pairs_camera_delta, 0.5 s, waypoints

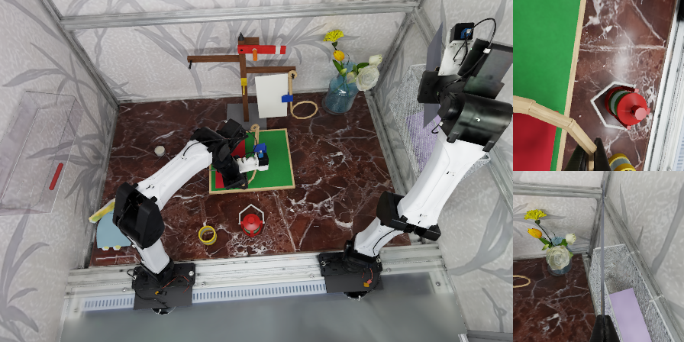R 412 -213 641, 27 -52 81, 96 8 -27, 3. L -39 46 903, 40 53 74, 22 73 -64, 8. Camera 987, -1 -45 -89

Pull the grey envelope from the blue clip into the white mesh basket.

R: position x=+68 y=-7 z=-22 rotation rx=+5.5 ry=+7.0 rz=-10.3 grip=-3 | L: position x=-96 y=+14 z=+20 rotation rx=+3.9 ry=-13.2 rz=+4.8 grip=-8
